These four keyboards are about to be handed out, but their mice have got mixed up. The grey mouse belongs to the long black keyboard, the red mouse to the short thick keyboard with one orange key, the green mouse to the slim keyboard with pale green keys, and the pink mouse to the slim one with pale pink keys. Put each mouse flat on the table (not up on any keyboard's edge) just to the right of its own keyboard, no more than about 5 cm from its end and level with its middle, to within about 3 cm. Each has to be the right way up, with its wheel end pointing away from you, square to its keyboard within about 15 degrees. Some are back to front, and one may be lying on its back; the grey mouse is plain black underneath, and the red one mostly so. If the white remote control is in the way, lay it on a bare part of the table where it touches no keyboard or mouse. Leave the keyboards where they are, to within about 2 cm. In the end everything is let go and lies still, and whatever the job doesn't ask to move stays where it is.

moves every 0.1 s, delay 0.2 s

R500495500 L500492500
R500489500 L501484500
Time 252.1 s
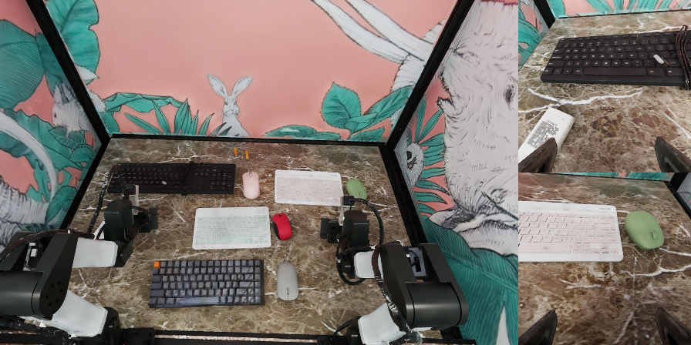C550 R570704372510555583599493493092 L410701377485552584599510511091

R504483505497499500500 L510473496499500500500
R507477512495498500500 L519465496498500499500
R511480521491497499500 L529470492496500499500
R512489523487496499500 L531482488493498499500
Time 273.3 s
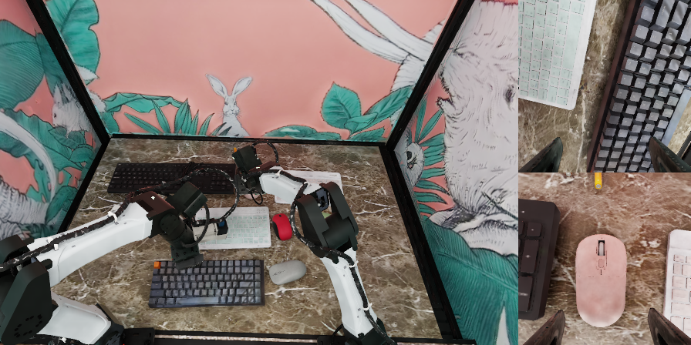C550 R500705406496583556600499510077 L462692336521598508529501404081

R499495503 L499503498
R499497501 L500503499
R499498500
R499498500
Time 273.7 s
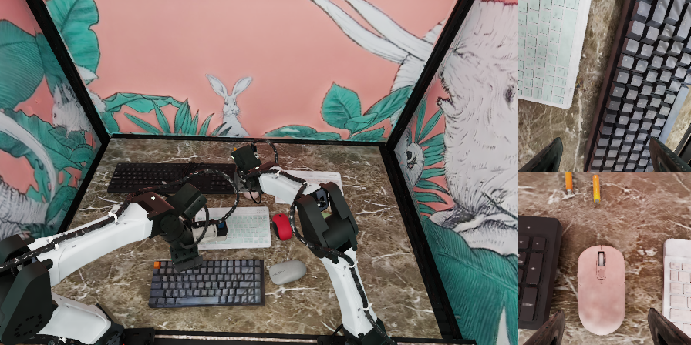C550 R500703408496581559600499508077 L462692335520598506529500404081

R500498500
R500498500
R499498500
hold
R499498500
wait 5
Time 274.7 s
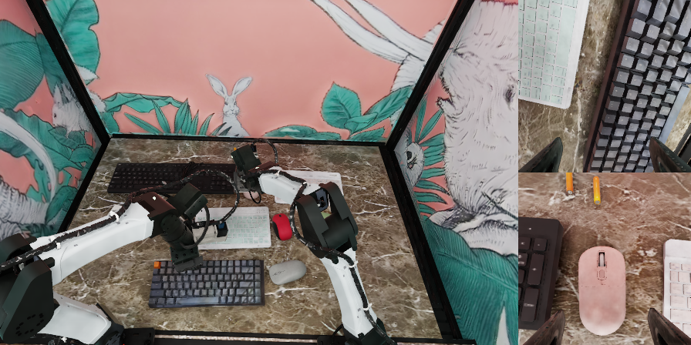C550 R499703408496581559600499508077 L462693335520598505529499404081

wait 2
R500493500
R500486501
R498491509499498501500
R497499516499497501500
R499517515498497501500
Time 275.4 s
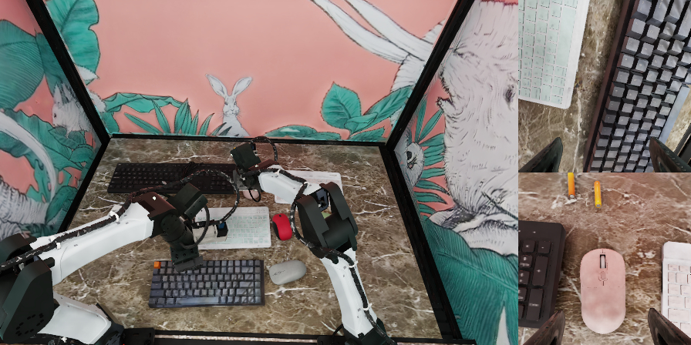C550 R499699409496580560600500508077 L462693335520598506529500404081

R501534508496497499500
R505540502495498498500
R504535502497498499500
R503528502
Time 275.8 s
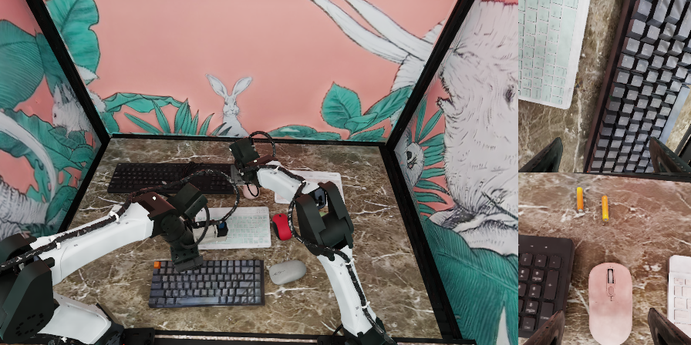C550 R497702412494580559600500510077 L462693335520598506529500404081

R503526501
R504526500
R505526499
R506526499
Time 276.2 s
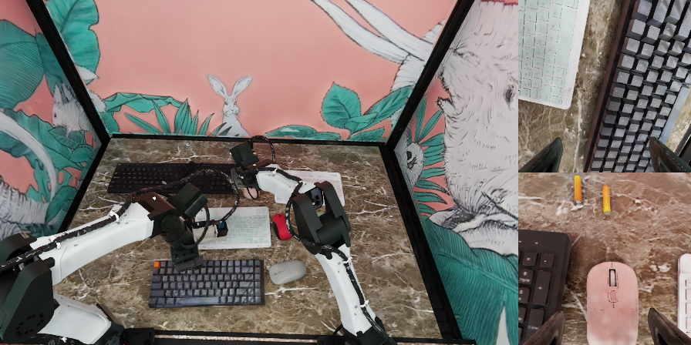C550 R496706413493580560599501510077 L462693335520598506529500404081

R506526499
R505527499
R506525498
R506523498497499499500
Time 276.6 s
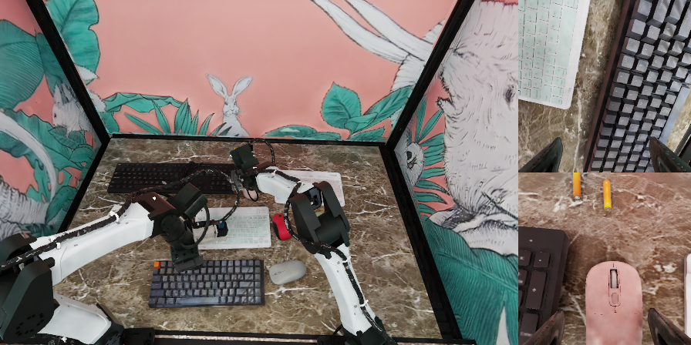C550 R496708413493580560599501510077 L462693335520598506529500404081

R506520498497499499500
R506518498
R506517498
R506517498
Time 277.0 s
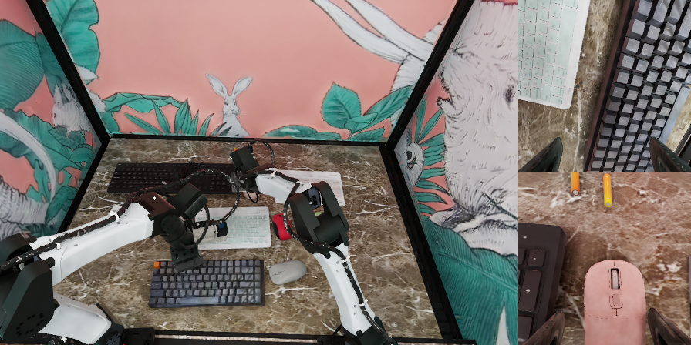C550 R496710413493580560599501510077 L462693335520598506529500404081

R506516498
R504511498
R501505499
hold
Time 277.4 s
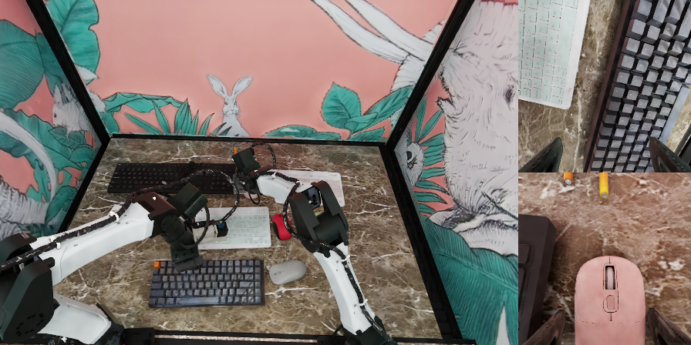C550 R498714412493581558599501511077 L462693335520598506529500404081

R498497500
R499498500
R499498500
hold
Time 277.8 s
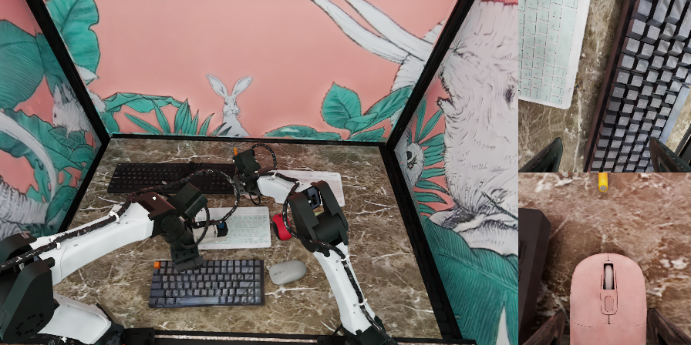C550 R498714413493581558599501511077 L462693335520598506529500404081

hold
hold
R500498500
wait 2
R501498500501500500460
R501498500501500500460
R500498500500500500460
R500498500500500500460
R501499500500500500460
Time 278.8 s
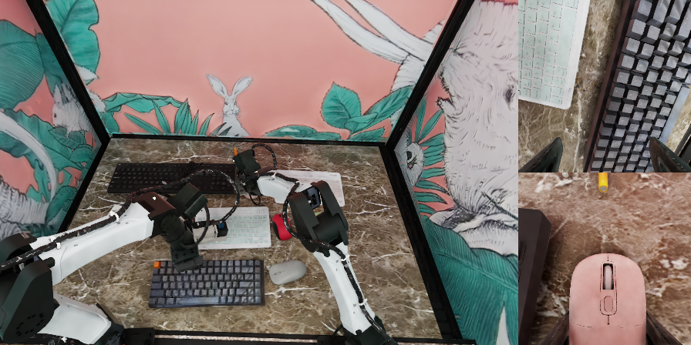C550 R498714413493581558599501511060 L462693335520598506529500404081

R501490500
R501482500
R508471500
R516460500500501500490
R528457500
R537455503503502501490
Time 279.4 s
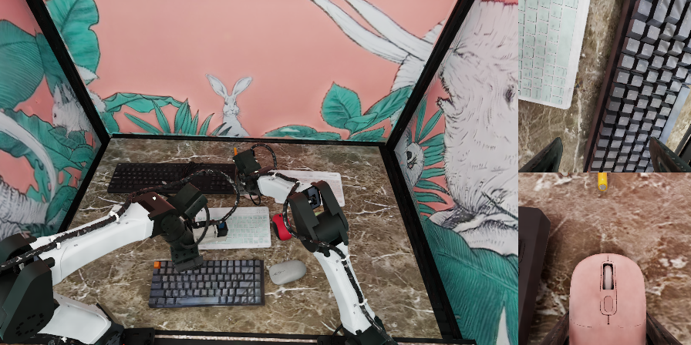C550 R499714412494583556599500511060 L462693335520598506529500404081

R543463503503502501490
R543473503503501501490
R540481503503500501490
R538483503504499502490
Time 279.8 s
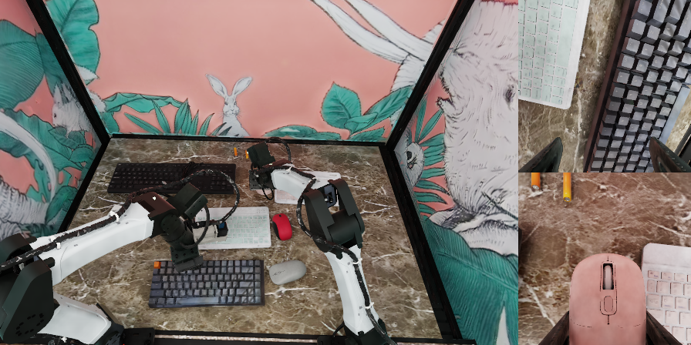C550 R513706411497583556600499507060 L462693335520598506529500404081

R536480505505499503490
R536476507506499503490
R535474510507499503490
R536475510508499503490
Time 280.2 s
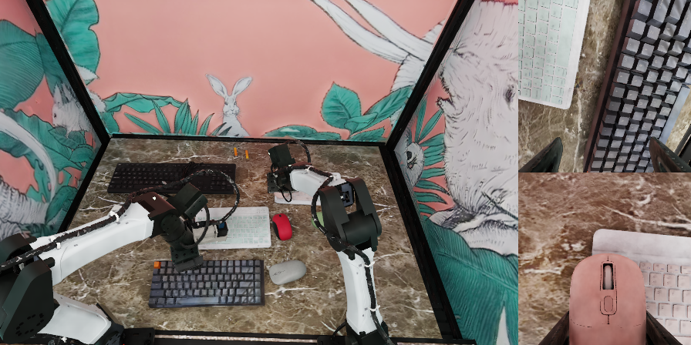C550 R528708409499585553600498505060 L462693335520598506529500404081

R536477508507499503490
R537479507506499502490
R536478508506499502490
R536478508507498502490
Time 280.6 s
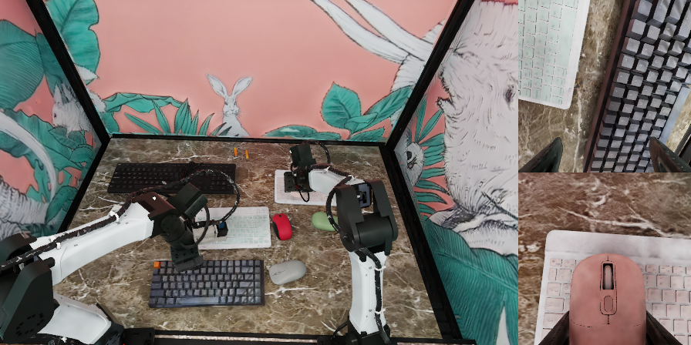C550 R543708409500585553600499503060 L462693335520598506529500404081

R536479507507498502490
R537479507507498502490
R537479508507498502490
R537479508506498501490
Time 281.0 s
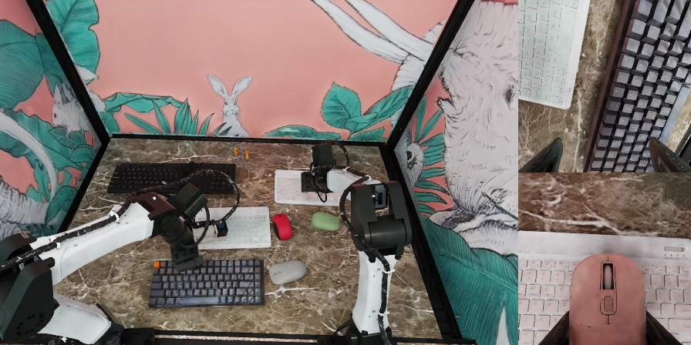C550 R557707409501584554600499500060 L462693335520598506529500404081

R537479508506498501490
R536480507506498501490
R537480507506498501490
R537480507506498501490
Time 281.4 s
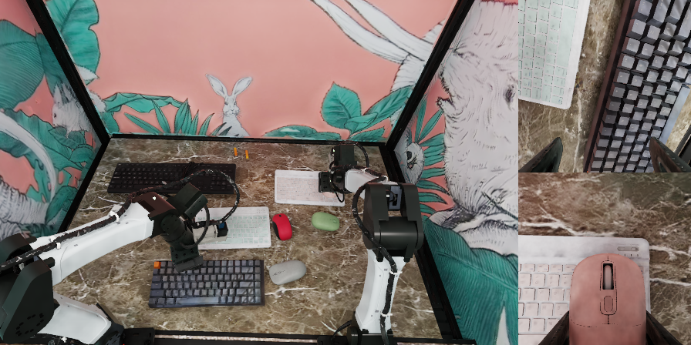C550 R571707409502584554600499498060 L462693335520598506529500404081

R537480507506498501490
R537480508506498501490
R535485509506498500490
R531488510506497500490
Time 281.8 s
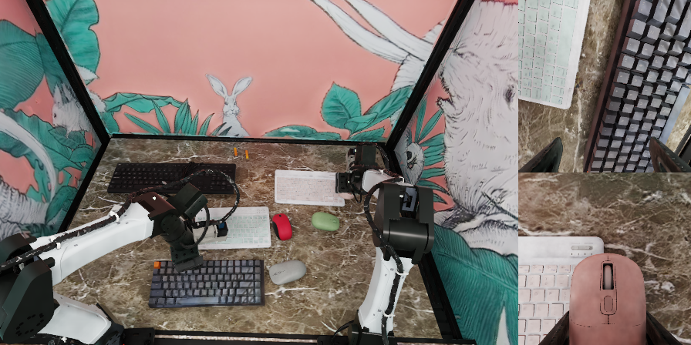C550 R585707408502584554600500496060 L462693335520598506529500404081

R522490512506497500490
R511498514506496501490
R502504514505496501490
R499509514504497501490
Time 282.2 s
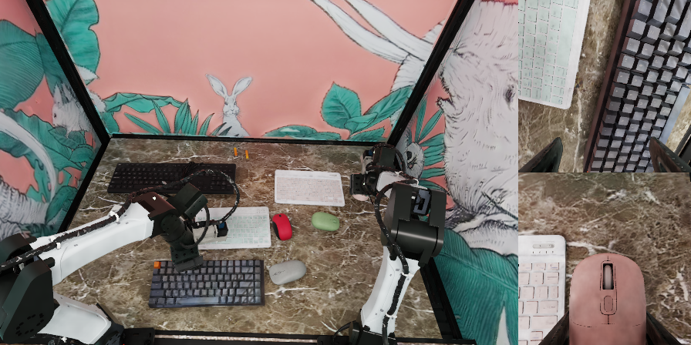C550 R595707407504583556600499495060 L462693335520598506529500404081

R498509512504497501490
R498508510504498501490
R498507509504498501490
R497509507503498501490
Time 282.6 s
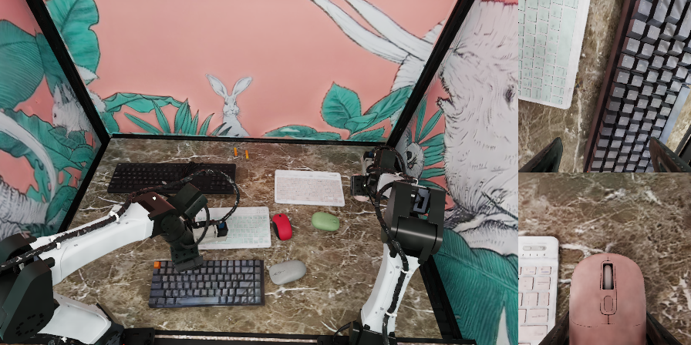C550 R595710408503582557600499496060 L462693335520598506529500404081

R497511505
R497512504
R497511504
R497508505
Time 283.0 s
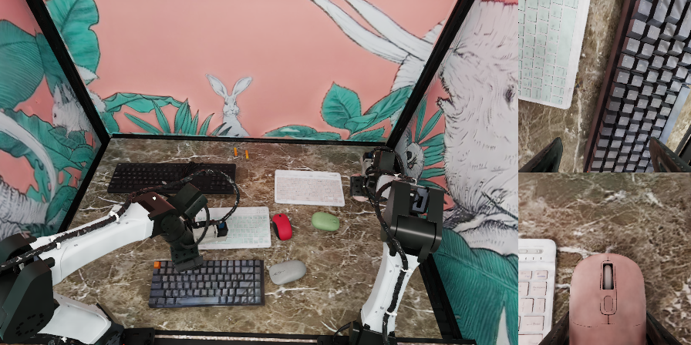C550 R595712409503581558600499496060 L462693335520598506529500404081

R497505505
R497504504
R497503504
R497503504
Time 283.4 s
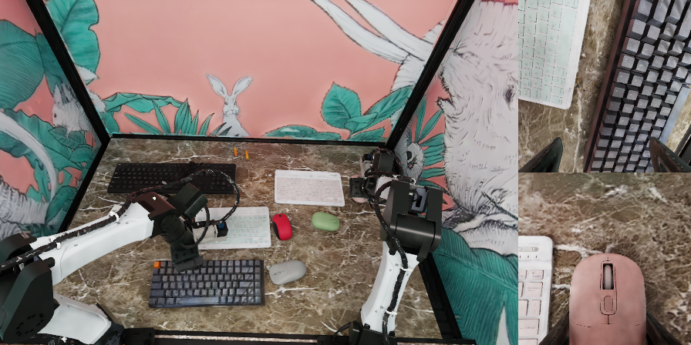C550 R595713409503581558600499497060 L462693335520598506529500404081

R497503504
R497503503
R498501503
R499499502
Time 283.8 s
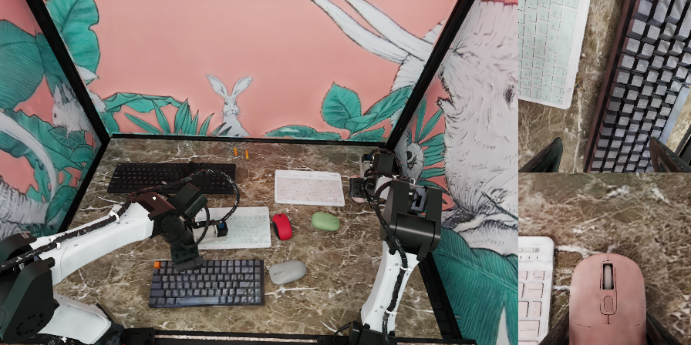C550 R595714409502581558600500498060 L462693335520598506529500404081

R500498502
hold
hold
hold
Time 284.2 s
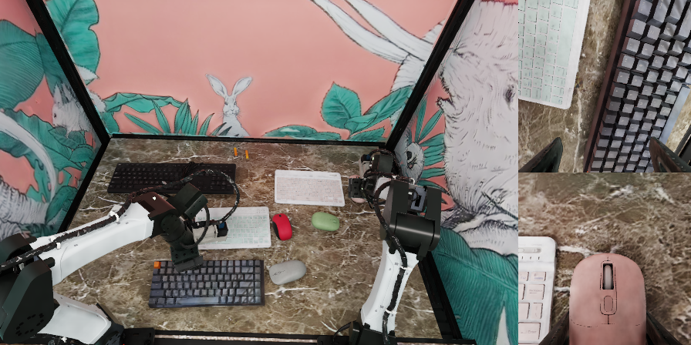C550 R594714410501581559600500498060 L462693335520598506529500404081

R500499501500500500516
R500499501500500500516
R500499501500500500515
hold
hold
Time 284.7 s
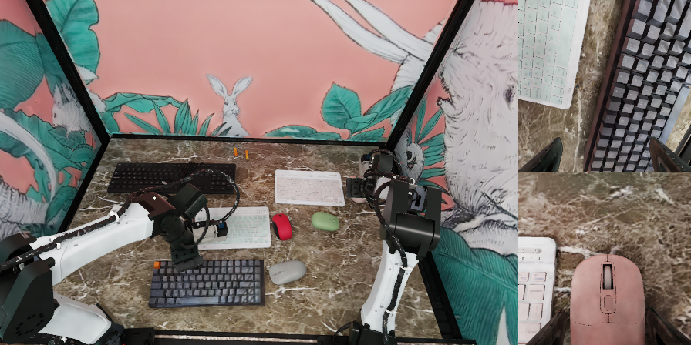C550 R594714410501581559600500498074 L462693335520598506529500404081

hold
R500491500
R500483500
R500470499
R500458498
R497448495499499500500
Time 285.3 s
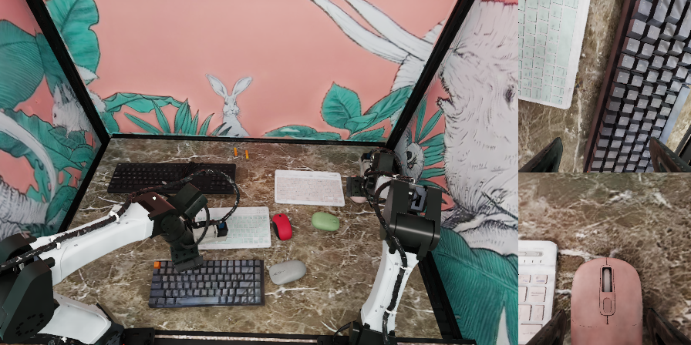C550 R595713411501581559600500498075 L462693335520598506529500404081

R495440492499497499500
R486452480497489497500
R478468468493483496500
R471486457490477495500
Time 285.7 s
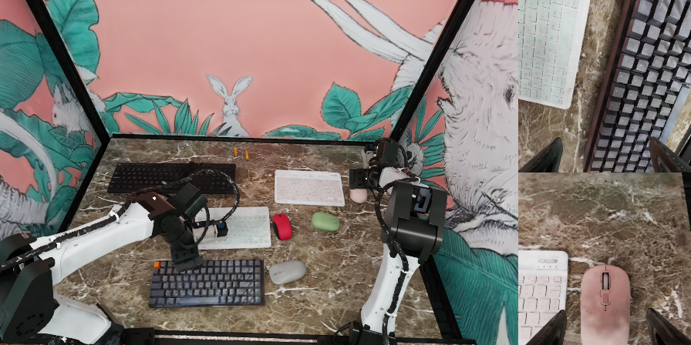C550 R594700411500581559600499501075 L462693335520598506529500404081

R466496452488474495500
R463502449488472495500
R464501449488471496500
R465499450490471497500
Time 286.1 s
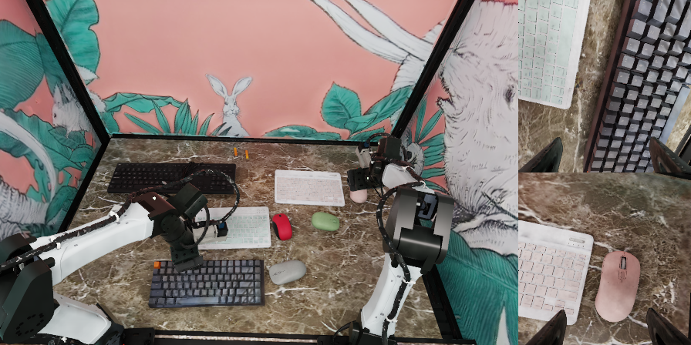C550 R586696402492586551597495523075 L462693335520598506529500404081

R465497450491471497500
R465498448491471498500
R464499448491470499500
R465500448492470500500
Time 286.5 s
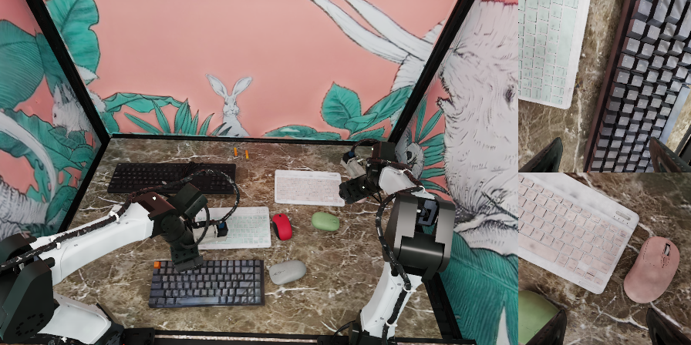C550 R577696391483589541587494549075 L462693335520598506529500404081

R465501447492470501500
R465500446492470501505
R465499446493470502505
R465499445493469503500
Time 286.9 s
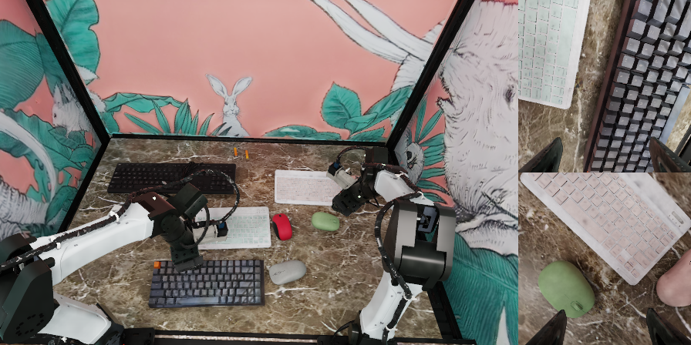C550 R567696381474591531570496572077 L462693335520598506529500404081

R465500444493470504500
R466500444493470505500
R466501443493470506500
R466500442494470507500
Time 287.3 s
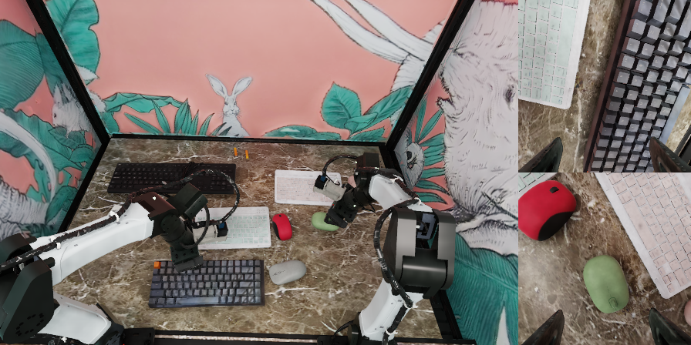C550 R558696370465592520546498589079 L462693335520598506529500404081

R466499442494470507505
R467499441494471508506
R468498442495471509500
R468499441495472510500
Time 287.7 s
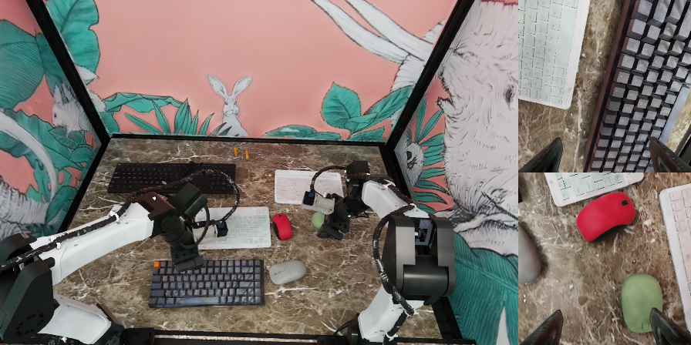C550 R548696359457590509518499598084 L462693335520598506529500404081

R468499441494472510500
R470500443495473510500
R475500448495477510500
R480501452494481509500
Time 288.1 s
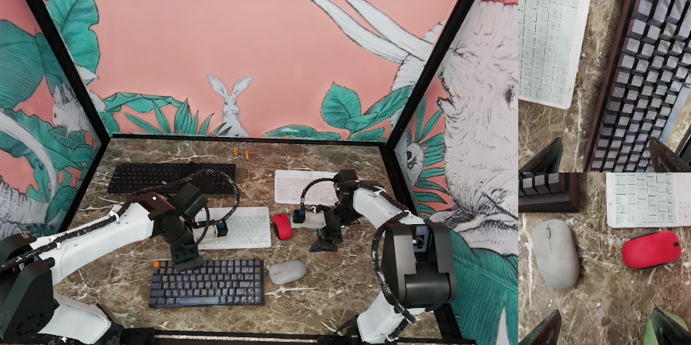C550 R538697348450586497490498599084 L462693335520598506529500404081

R487499462494487507500
R491503467493491505500
R494506469493494504500
R494509469492494503500
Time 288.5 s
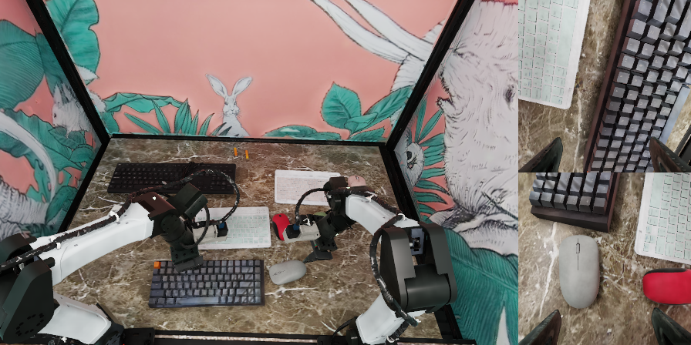C550 R533697342446583490475495597084 L462693335520598506529500404081

R495508472493495503500
R495506476493496503500
R497508477493498502500
R498510477492498502500
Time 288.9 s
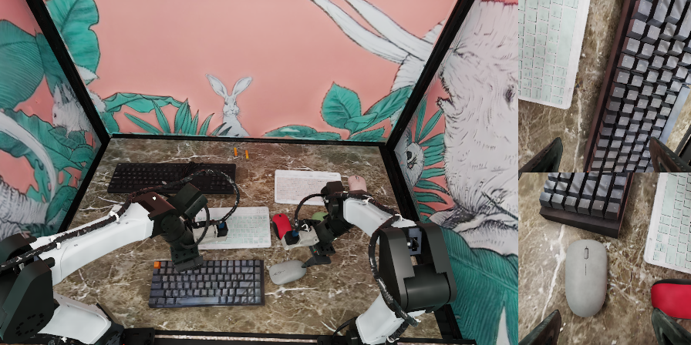C550 R531700340445583488470494595084 L462693335520598506529500404081

R499512477491499501500
R499510478491499501500
R500508478491499501500
R500506478491499501500
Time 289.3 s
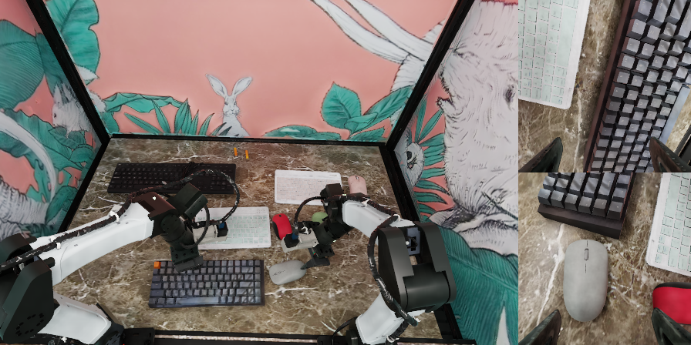C550 R531702340444582489469492595084 L462693335520598506529500404081

R500504477490500501500
R500504477490500500500
R500504476490500500500
R500503479491500500500
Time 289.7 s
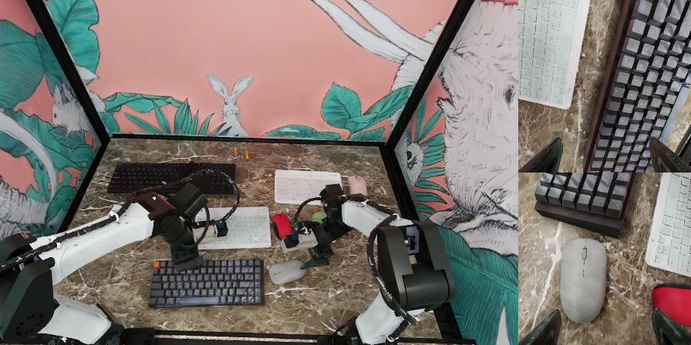C550 R531702339444582489469492595084 L462693335520598506529500404081

R500501485493500500500
R500499491495500500500
R500499495
R500500498
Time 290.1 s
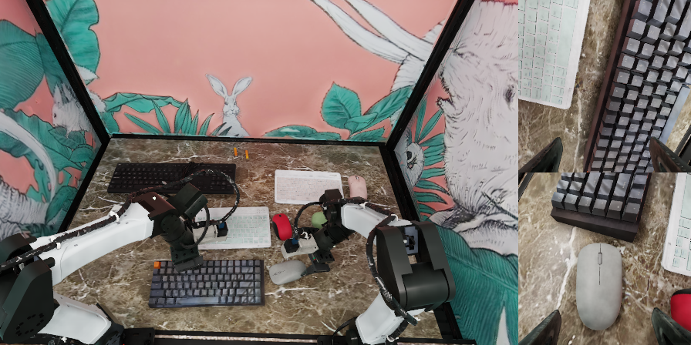C550 R531703335444581483468498595084 L462693335520598506529500404081

hold
hold
hold
hold
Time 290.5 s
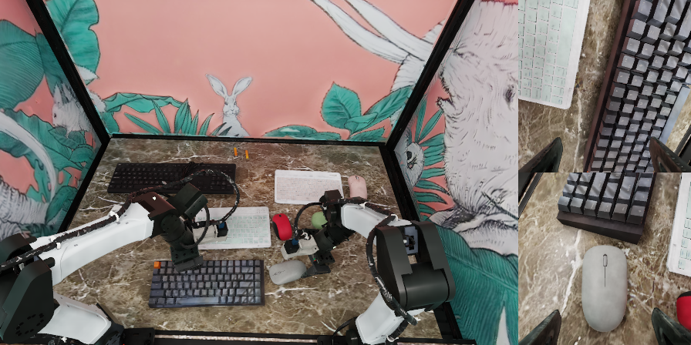C550 R531703334444580481468500595084 L462693335520598506529500404081

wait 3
R496506500
R492514499
R490519498501501500500
R491521497
R492518500502503500500
R493514503503503501500
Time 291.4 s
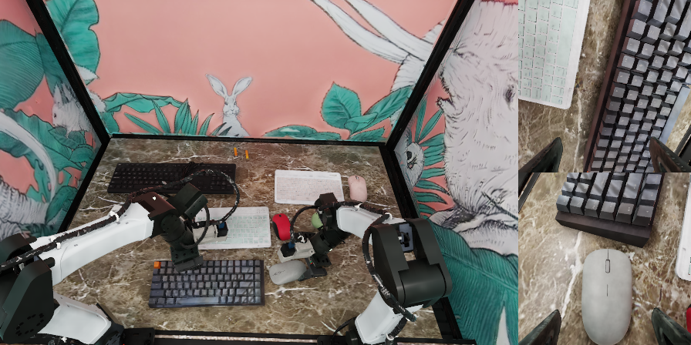C550 R528707332444581479467502595084 L462693335520598506529500404081

R494511503503502501500
R495510503502502501500
R495509502
R495510501
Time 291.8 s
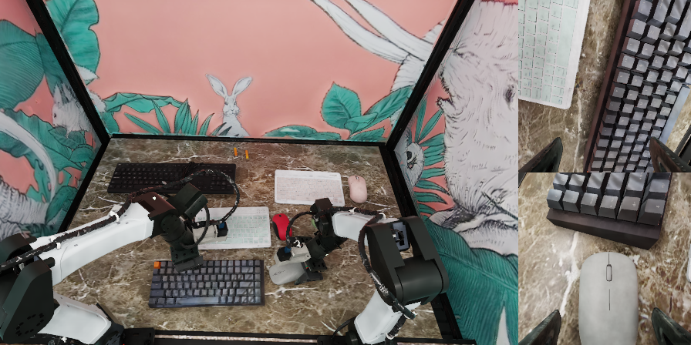C550 R526711332444581481469500595084 L462693335520598506529500404081

R495510500
R496507500
R497505501
R498502502
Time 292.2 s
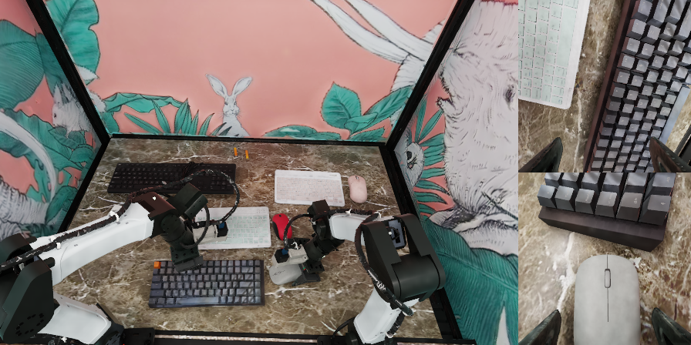C550 R525713331444581481469501595084 L462693335520598506529500404081

R499502501
R499502500
R499502500
hold
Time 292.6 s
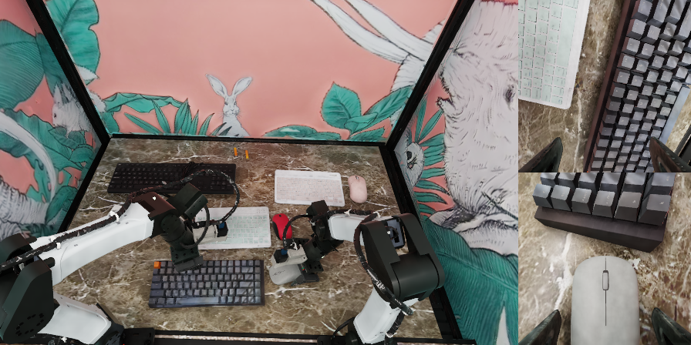C550 R525713332444581482470500595084 L462693335520598506529500404081

hold
hold
hold
hold
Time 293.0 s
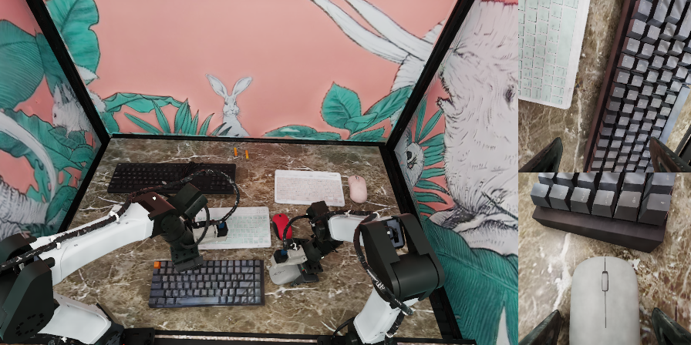C550 R525714332443581483470499595084 L462693335520598506529500404081

R501500499500500500460
R501500499500500500460
R501500499500500500460
R501500500500500499460
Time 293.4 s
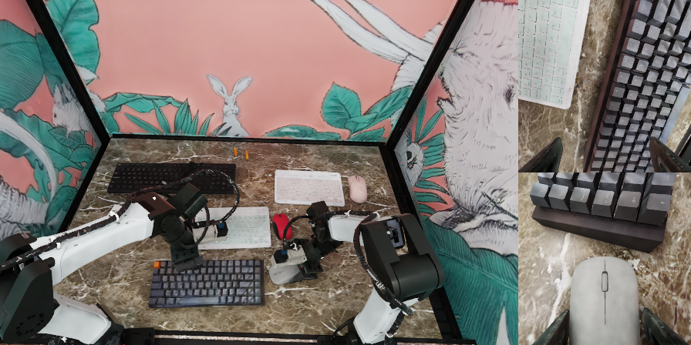C550 R525714332443581483470499595060 L462693335520598506529500404081

R500500500500500500460
R500500500500500500460
R501491500
R501483500
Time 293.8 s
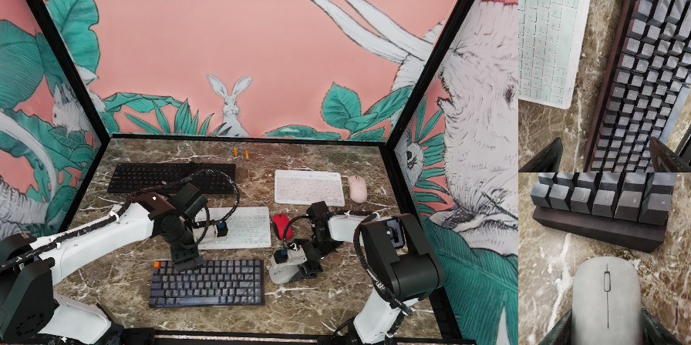C550 R525714332443581483470499595060 L462693335520598506529500404081

R500468500
R500454503
R496448514503504498490
R495450518501508496490
R492464525499516493490
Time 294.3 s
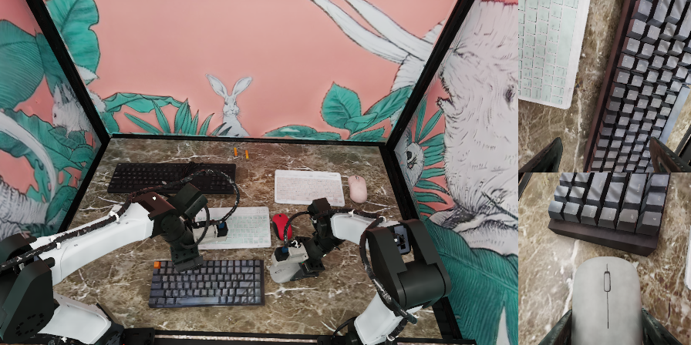C550 R524705333443581483471499596060 L462693335520598506529500404081

R492477532497521490490
R492487539498526488490
R491491546499528488490
R491496549500530489490
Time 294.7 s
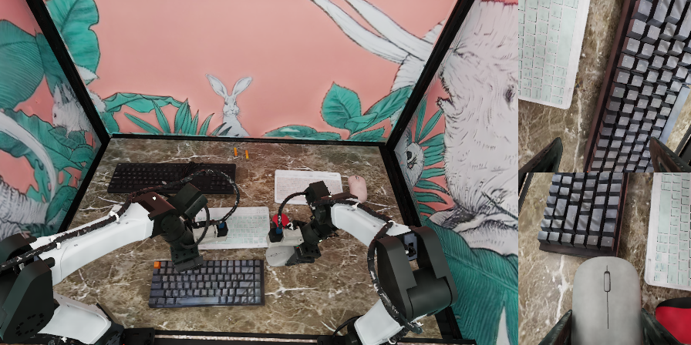C550 R521696340445583490485503599060 L462693335520598506529500404081

R490496553501531490490
R490494555503531491490
R488492558505532492490
R488491559507532493490
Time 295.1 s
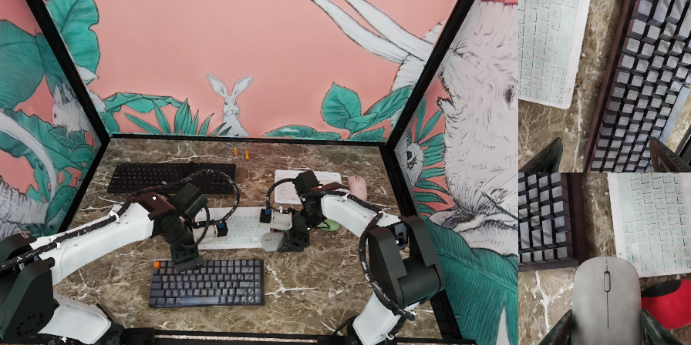C550 R518697351453588497512509599060 L462693335520598506529500404081

R488491559507532494490
R488490560508532495490
R488489561509532495490
R487487561510532496490
